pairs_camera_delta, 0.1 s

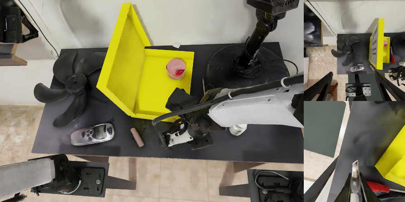R 127 122 653, -3 45 89, -28 -86 42, 16. L -295 -144 426, 15 -11 98, 99 2 -14, 92. Camera 715, -12 -41 -91

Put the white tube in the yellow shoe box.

R: position x=+0 y=+0 z=+0 grip=-4 | L: rotation rx=+0.1 ry=+0.0 rz=+0.0
